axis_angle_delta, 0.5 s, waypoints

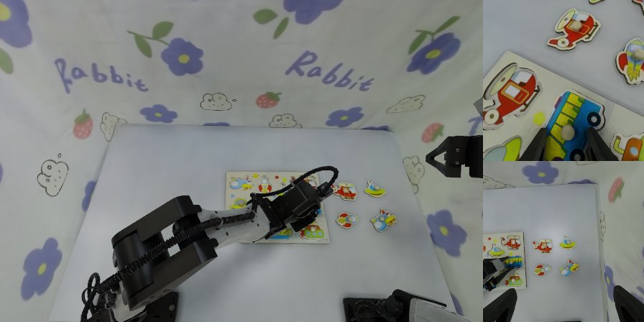R 277 -356 303, 47 -1 -88, -2 -100 0, 94. L 267 -139 20, 36 -60 -71, -87 -49 -2, 40. Camera 56 50 678, 48 1 -88, 3 -100 0

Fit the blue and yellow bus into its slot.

right position: 0.0 0.0 0.0; rotation: 0.30 -0.95 0.11 0.1; gripper: 9.4
left position: 0.0 -0.1 3.6; rotation: -0.89 -0.46 -0.04 3.3; gripper: 4.0
